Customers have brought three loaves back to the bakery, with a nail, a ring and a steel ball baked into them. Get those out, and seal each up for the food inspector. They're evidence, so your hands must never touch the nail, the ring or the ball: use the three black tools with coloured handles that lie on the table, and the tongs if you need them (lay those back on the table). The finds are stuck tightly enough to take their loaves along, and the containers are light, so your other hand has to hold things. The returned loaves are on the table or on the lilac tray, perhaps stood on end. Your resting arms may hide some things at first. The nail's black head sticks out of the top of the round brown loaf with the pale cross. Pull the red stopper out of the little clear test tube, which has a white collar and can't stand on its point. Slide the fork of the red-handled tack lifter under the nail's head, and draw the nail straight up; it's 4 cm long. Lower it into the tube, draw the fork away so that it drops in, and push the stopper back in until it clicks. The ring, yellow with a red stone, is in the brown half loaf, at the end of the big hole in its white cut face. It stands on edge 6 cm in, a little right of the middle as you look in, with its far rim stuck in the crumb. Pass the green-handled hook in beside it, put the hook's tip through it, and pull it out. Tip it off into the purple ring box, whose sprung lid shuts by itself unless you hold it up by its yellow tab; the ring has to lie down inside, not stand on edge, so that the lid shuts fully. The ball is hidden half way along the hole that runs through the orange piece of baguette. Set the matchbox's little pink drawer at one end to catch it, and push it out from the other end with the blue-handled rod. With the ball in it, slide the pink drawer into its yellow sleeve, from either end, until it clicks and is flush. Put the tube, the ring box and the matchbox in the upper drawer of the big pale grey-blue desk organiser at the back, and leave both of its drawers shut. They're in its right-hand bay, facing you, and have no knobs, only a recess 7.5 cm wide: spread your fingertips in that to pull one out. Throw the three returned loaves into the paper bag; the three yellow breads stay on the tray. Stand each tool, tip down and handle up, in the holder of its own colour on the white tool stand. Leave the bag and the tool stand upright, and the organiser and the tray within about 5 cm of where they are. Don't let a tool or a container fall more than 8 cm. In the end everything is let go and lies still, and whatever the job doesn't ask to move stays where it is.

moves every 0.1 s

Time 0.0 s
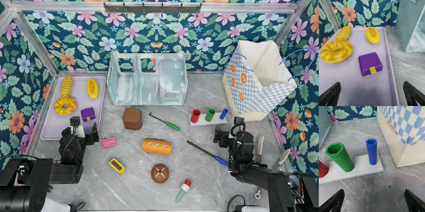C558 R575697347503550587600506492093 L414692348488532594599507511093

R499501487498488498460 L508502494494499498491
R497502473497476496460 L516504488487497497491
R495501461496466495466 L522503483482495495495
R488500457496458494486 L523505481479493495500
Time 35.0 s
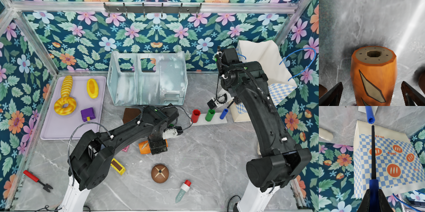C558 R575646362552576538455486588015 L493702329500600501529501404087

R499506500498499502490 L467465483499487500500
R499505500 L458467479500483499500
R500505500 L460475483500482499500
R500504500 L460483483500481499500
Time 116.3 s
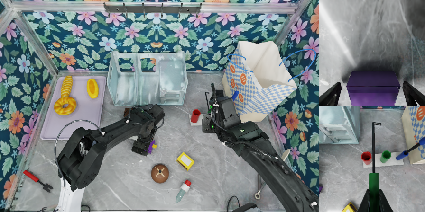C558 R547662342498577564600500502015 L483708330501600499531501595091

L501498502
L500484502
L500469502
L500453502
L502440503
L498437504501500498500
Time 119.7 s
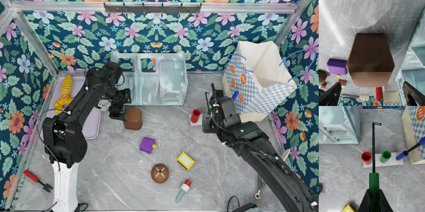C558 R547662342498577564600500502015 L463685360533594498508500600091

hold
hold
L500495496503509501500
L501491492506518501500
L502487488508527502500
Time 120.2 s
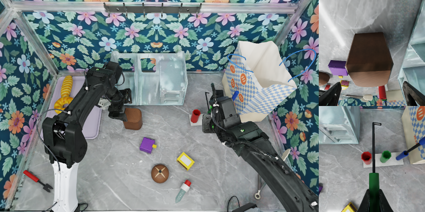C558 R547662342498577564600500502015 L463684360534594497517497599091

L502484484510533502500
L502482482511538503500
L502481480512541504500
L502479481513543504500
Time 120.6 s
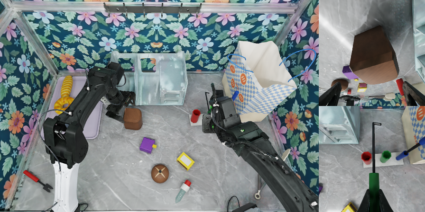C558 R547662342498577564600500502015 L464683356532595493549490587091

L501479482513544504500
L499479484513542504500
L498480484513541504500
L498483485512538504500
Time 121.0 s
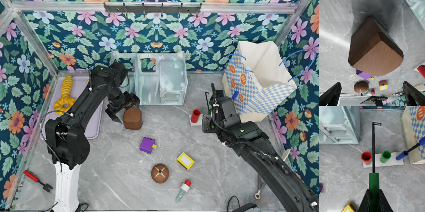C558 R547662342498577564600500502015 L465681353528596491578483560091

L498483487511537503500
L498483489510534503500
L498484491510533503500
L498487492510531503500
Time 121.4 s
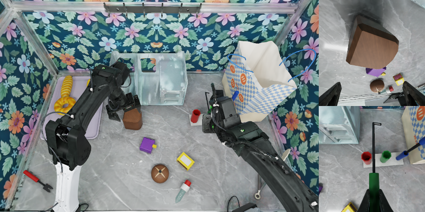C558 R547662342498577564600500502015 L466679351525596490593479531091

L498490492509531504500
L498491493508529504500
L498490495508529504500
L498492496508528503500
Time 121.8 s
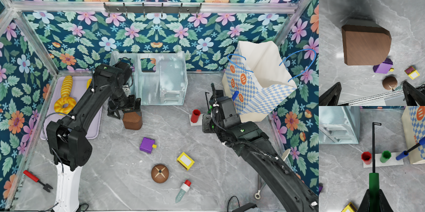C558 R547662342498577564600500502015 L466678350522597490597479507091

L498495496507527504500
L498498497507527504500
L499499498507527504500
L499499500507527504500
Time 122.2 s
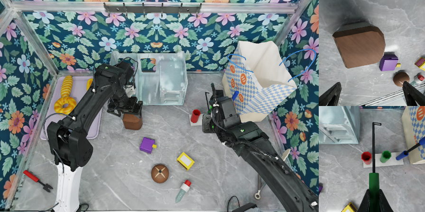C558 R547662342498577564600500502015 L466677350519598492595480478091

L499499501507527504500
L499501502507528505500
L499503502507528505500
L500504502506528506500
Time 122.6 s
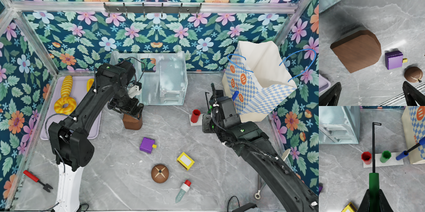C558 R547662342498577564600500502015 L467677351516598494587483454091

L500504504507527506500
L500504505507527506500
L499504505507527506500
L499504506507527506500
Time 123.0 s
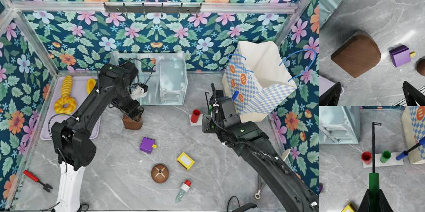C558 R547662342498577564600500502015 L467678352512599495573488433091

L499503507507527506500
L500503509507528506500
L501503510507528506500
L501505509507528507500
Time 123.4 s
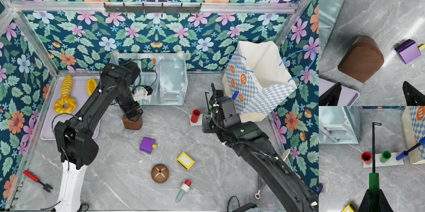C558 R547662342498577564600500502015 L467679355509600498555494416091

L501506507506528507500
L501508507506530507500
L502510509506530506500
L502514510505532505500
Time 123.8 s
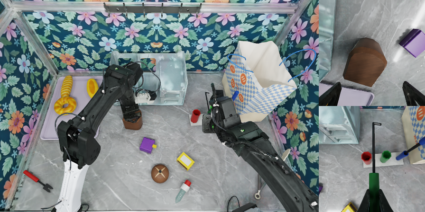C558 R547662342498577564600500502015 L468680356505600501530499405091

L502518509503532505500
L502525508501533506500
L502530506499533506500
L502522504500524505500
